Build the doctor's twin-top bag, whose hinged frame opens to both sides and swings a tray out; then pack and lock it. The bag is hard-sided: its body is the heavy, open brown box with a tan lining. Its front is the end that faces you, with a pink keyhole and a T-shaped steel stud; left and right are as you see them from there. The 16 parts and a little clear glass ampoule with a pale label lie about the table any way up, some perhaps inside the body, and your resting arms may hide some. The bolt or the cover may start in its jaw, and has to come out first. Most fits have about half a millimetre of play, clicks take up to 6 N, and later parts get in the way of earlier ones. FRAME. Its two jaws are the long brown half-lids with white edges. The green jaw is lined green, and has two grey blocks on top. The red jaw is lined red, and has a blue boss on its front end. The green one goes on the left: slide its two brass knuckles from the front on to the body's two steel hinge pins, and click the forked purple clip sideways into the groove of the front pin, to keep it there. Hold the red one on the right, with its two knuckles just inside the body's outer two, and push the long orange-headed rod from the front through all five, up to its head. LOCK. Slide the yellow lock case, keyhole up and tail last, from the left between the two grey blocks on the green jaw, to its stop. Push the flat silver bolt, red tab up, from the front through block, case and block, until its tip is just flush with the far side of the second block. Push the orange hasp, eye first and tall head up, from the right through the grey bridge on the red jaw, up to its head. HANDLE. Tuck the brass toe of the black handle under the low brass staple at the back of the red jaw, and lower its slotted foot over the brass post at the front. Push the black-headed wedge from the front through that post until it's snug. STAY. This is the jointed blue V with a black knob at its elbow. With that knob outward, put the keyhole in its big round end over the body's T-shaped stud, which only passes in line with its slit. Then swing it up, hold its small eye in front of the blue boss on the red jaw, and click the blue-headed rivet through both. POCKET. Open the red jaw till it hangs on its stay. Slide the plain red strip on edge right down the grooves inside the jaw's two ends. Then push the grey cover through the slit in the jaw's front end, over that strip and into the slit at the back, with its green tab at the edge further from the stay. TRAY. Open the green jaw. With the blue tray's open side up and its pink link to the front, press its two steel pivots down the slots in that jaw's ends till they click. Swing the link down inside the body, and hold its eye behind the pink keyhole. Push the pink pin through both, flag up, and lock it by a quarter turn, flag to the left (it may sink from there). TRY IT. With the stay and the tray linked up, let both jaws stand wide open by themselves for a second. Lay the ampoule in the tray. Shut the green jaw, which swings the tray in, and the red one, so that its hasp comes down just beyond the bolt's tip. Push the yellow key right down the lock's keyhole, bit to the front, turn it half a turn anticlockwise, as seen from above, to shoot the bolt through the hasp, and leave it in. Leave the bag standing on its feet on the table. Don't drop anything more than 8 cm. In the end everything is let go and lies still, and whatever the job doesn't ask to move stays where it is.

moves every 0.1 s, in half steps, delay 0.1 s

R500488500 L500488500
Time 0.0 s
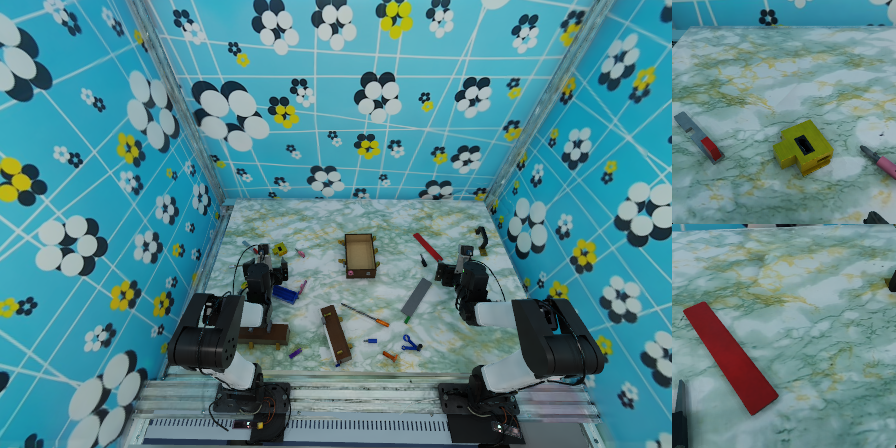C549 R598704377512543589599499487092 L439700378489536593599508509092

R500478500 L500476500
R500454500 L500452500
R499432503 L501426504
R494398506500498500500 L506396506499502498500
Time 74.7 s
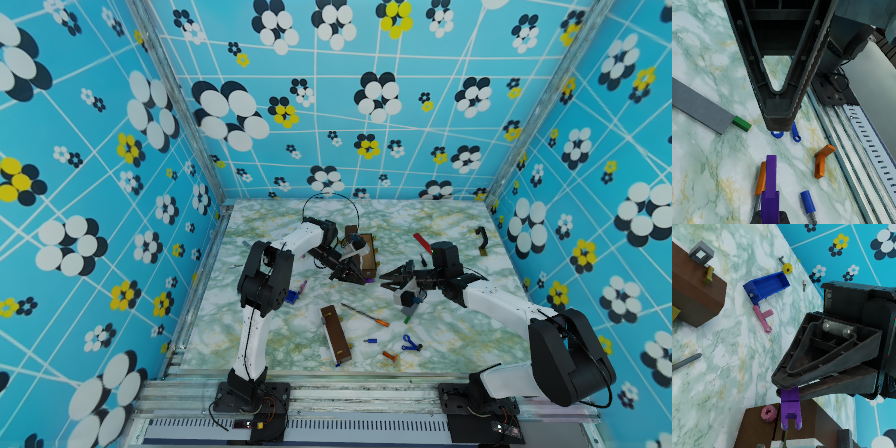C549 R531682347407533514480420556023 L520688349581534453471454416007

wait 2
R491504504
R482506505
R476508506
R474508508
R478508510
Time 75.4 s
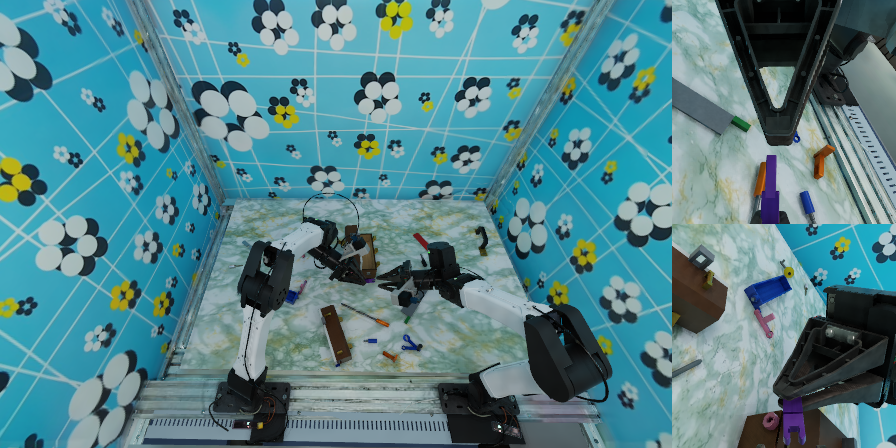C549 R528683347406533512479420556023 L520688349581534453471454416007

R480506513502506496500
R484504513502506496500
R484504513502506496500
R484504513
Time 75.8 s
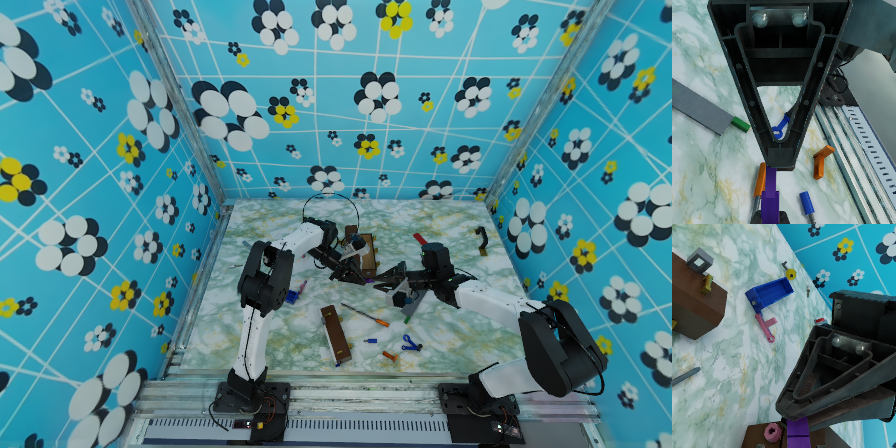C549 R525684347406533512479420557023 L520688349581534453471454416007

R483502514
R487500513
R492498513
R496496512
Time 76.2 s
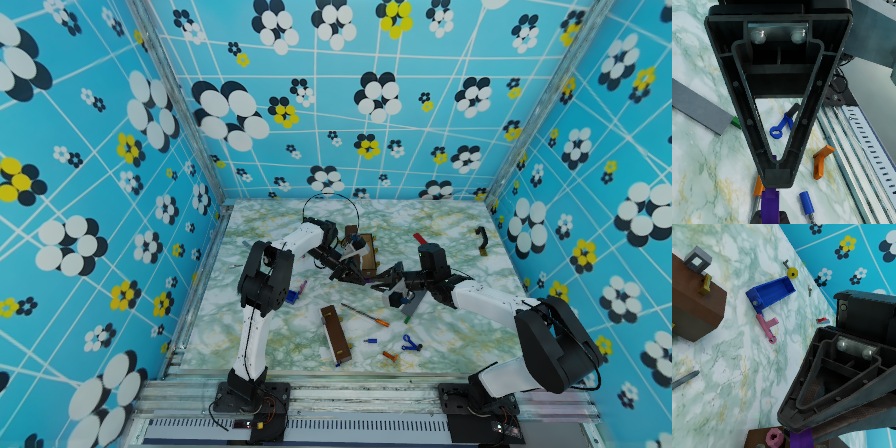C549 R523685347407534512479421557023 L520688349581534453471453416007

R498496511
R497496509
R497496509
R497496509
R497496509
R497496509
R497496509
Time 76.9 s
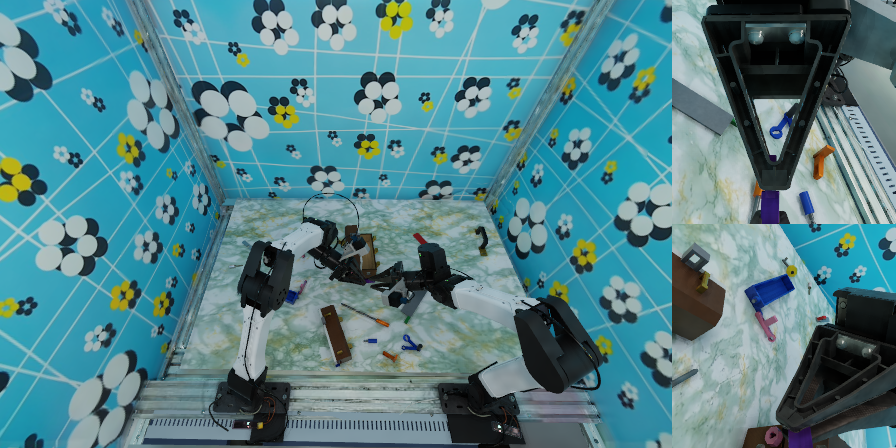C549 R523685348407534513479421557023 L520688349581534453471453416007

R497494507
R497494507
R499494506
R498492504
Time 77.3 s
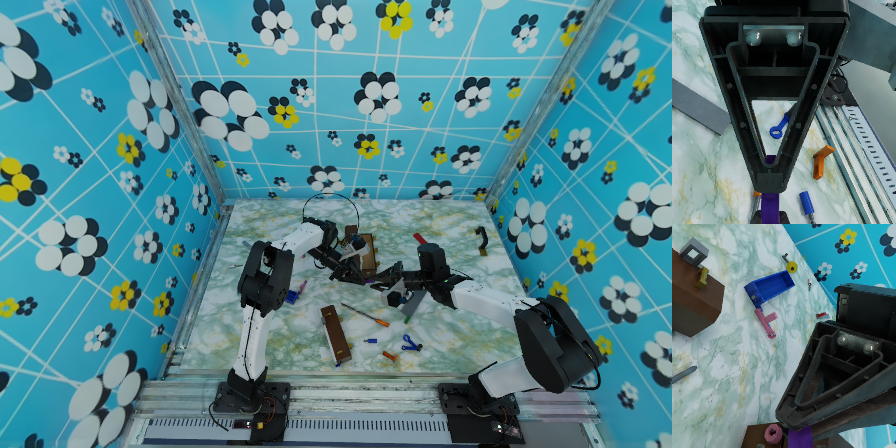C549 R523686348407535514479421557023 L520688349581534453471453416007

R498492504
R498492504
R498492504
R498492504
R498492504
R498494504
R499496503
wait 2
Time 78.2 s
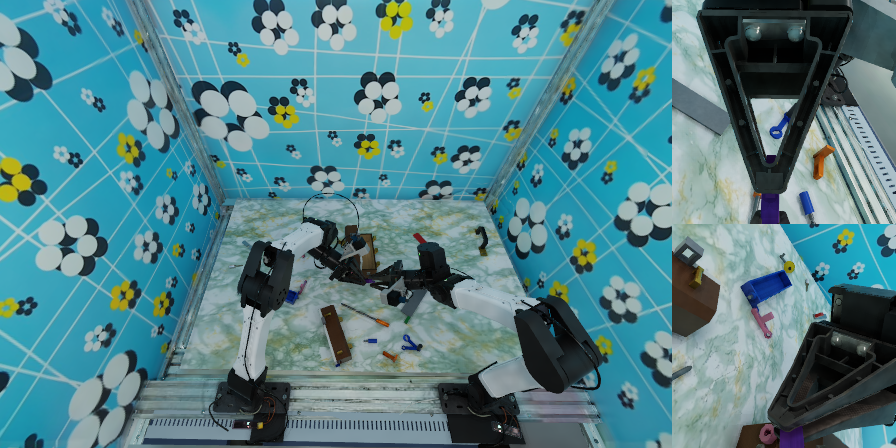C549 R523685349407534515479420556023 L520688349581534453471453416007

hold
R501500502501500502477
R502500503501500502477
R504500502500500500490
R504500502500500500490
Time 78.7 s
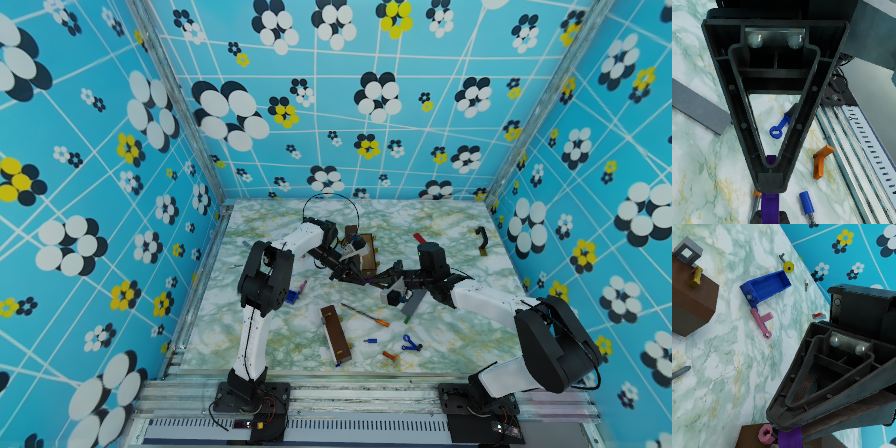C549 R523685349407534515479420556010 L520688349581534453471453416007

R504500502500500500490
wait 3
L500500500500500500514
L500500500500500500514
L500500500500500500511
hold
hold
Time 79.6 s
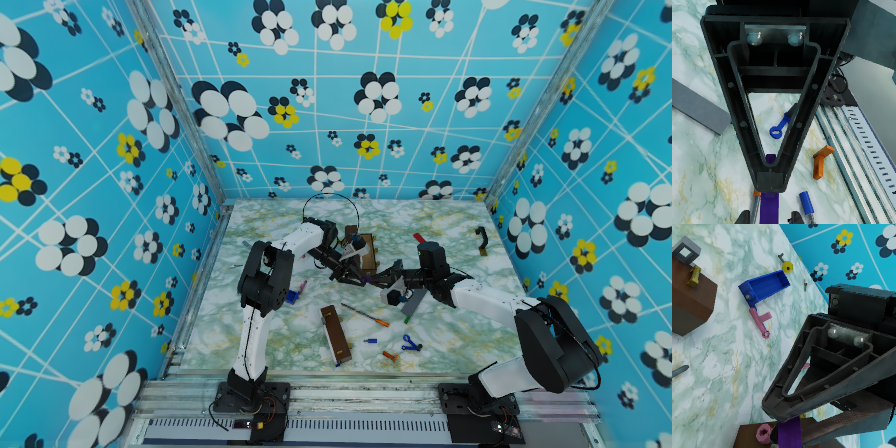C549 R523684349407534515479420556010 L520688349581534453471453416020

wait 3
L494498506
L488496510
L479492516
L478490517
L473488518
L472490516
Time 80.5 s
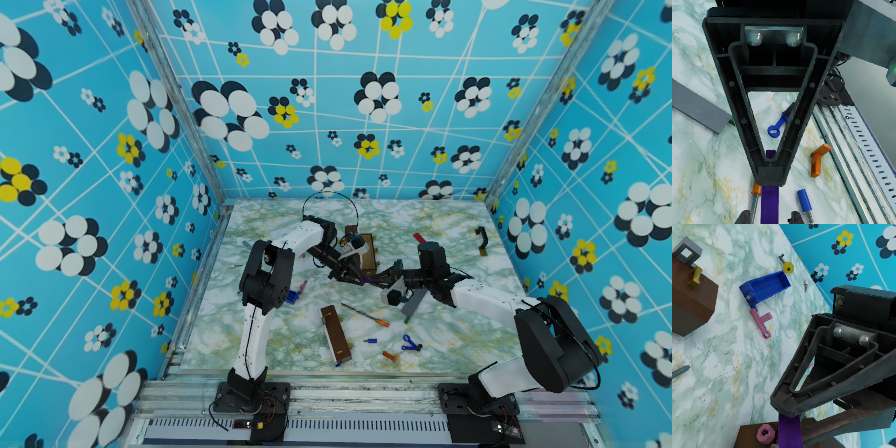C549 R523684349407534514479420556010 L519687350581533452470453417020

L475492514
L475494514
L475494514
L477496513
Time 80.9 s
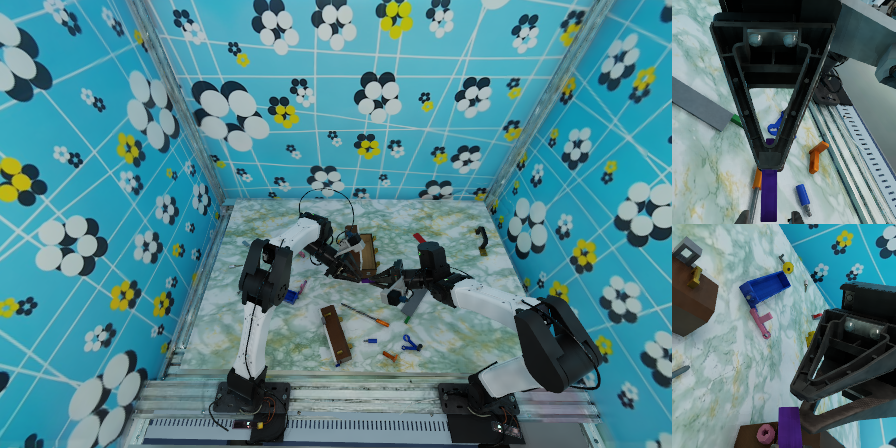C549 R523684349407534514479420556010 L517685352582532452470453417020

L481498510
L486500507
L488502508
L488502508
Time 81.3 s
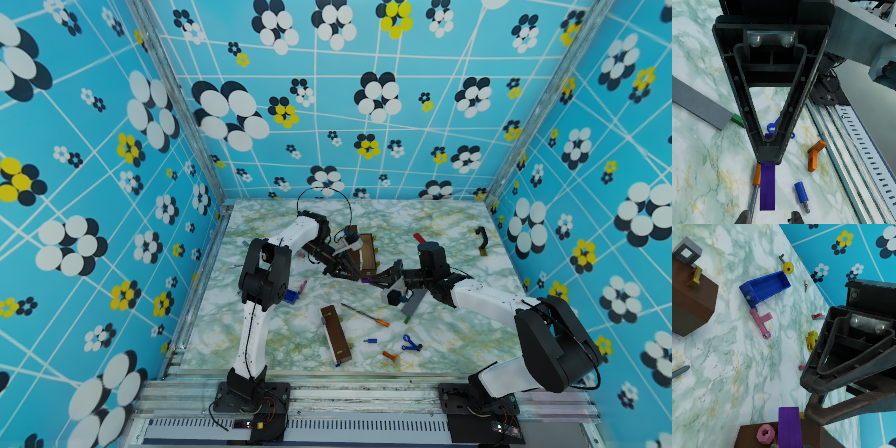C549 R523684349407534514479420556010 L515685352582532452470453417020

L488504508
L488504508
L488504508
L488504508
L488504508
L488504508
L490504507
L493504504
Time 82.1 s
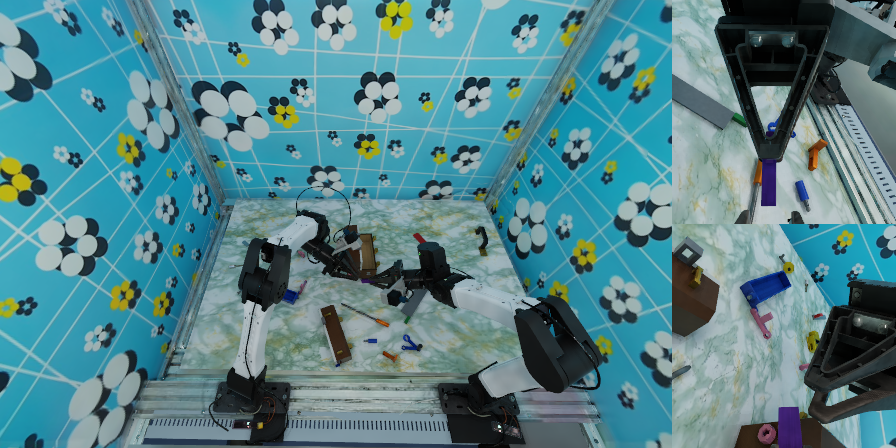C549 R523685349407534514479420556010 L515684353582532452470453417020

L497504502
hold
hold
hold
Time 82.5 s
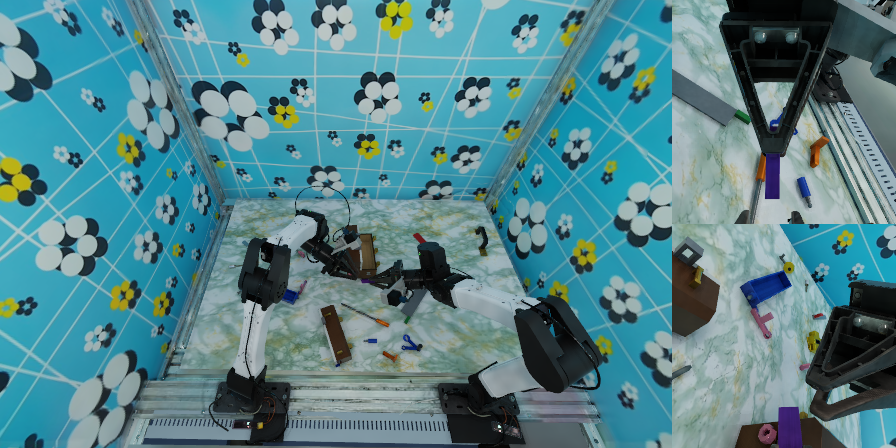C549 R523685349407534514479420556010 L514685353582533452470453417020

hold
R497490499497502502490 L491496501504500499500
R496478501494502502490 L487494502506500498500
R493456504488506503490 L477486505512500497500
R491432508483508504490 L472478504516500495500
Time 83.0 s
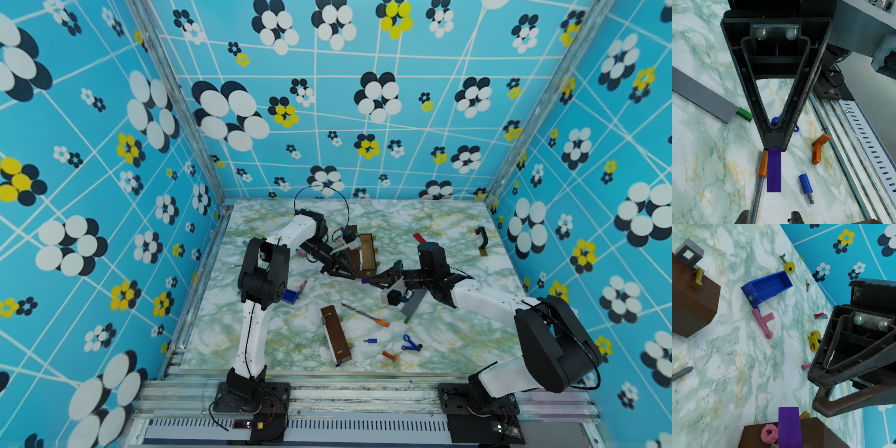C549 R523685349407535514479422558010 L513685354582534453470455416020

R487384520473518506490 L466470503523500492500
R486352526462526508490 L466462503531500489500
R485336529442536510490 L465454501537502488500
R486338526426542511490 L467450500542502487500
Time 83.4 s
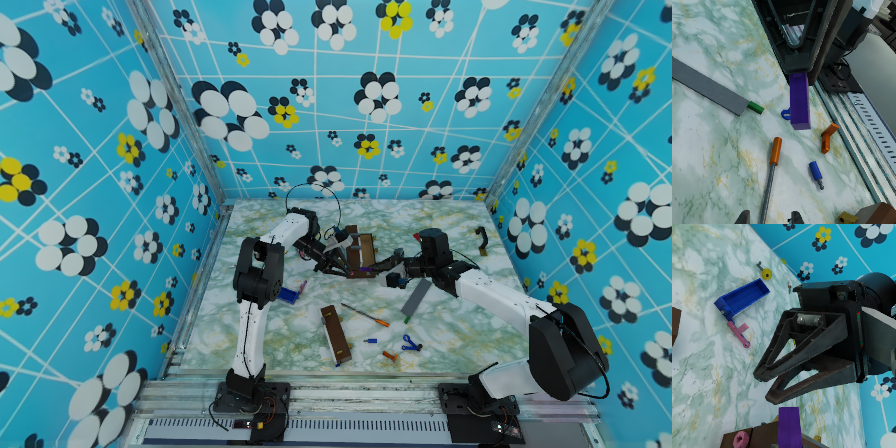C549 R521669353407533516487429569010 L508684356583535457470463412020

R488358525411548513490 L467452500542502487500
R488372522404552515490 L467454500543502489500
R490396521401554517490 L466454503543502489500
R490414525399556518490 L466454506546502489500
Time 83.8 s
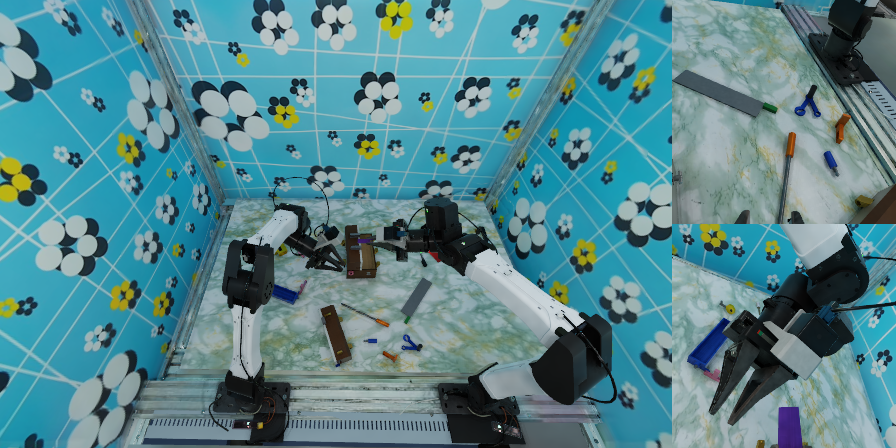C549 R519643357408532523508457590010 L503678358585538464469481407020

R493434526399556521490 L467452508546502489500
R493444526401556524490 L467450508544502490500
R494456523406556528490 L463444510545500492500
R495460522410556530490 L462436511545498492500
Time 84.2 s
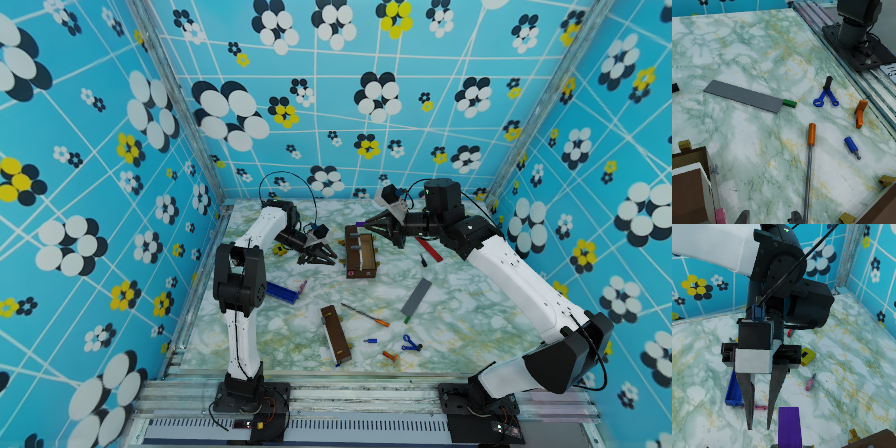C549 R517632361412535530536510593010 L496673361587540472469502405020

R496474519413558535490 L459418517543494493500
R497480521417558538490 L461406521543490493500
R499500520419558541490 L472398523541490490500
R499514520424558545490 L485394522537492488500
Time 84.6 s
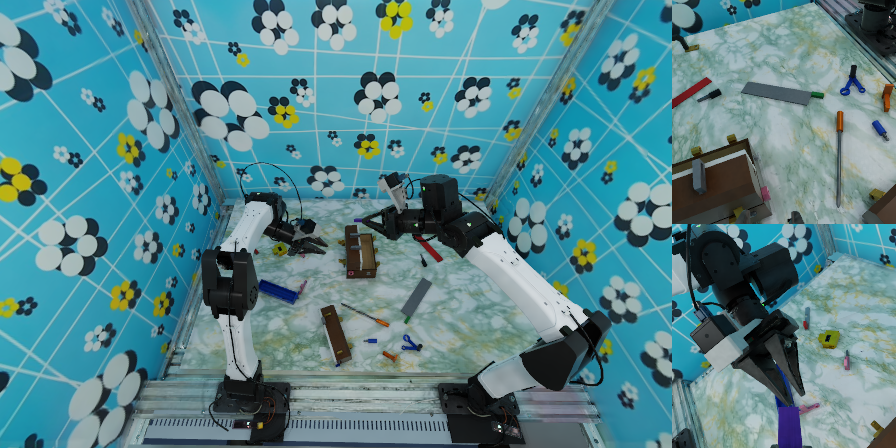C549 R516632363415538536552554566010 L489663366590542485474522406020

R501534516436552542490 L515396519537500483500
R503530512454546540490 L542400513533508478500
R502508511480532532490 L568420505526516478500
R500490512499522524490 L588440502520520480500
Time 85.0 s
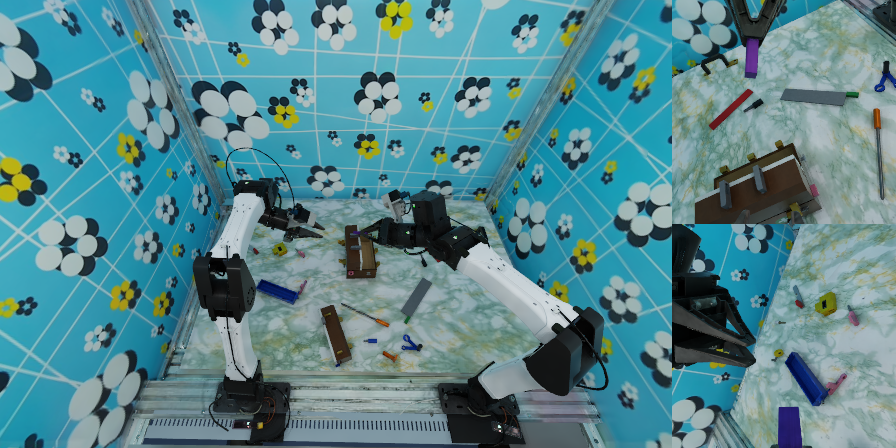C549 R516647364419544539556576531010 L490651370591540492475539411020

R496472512513514520490 L585472499511518483500
R497466509518510517490 L569492500504510488500
R497462507520508513490 L550496500502504489500
R497458507519506511490 L540496500501502490500
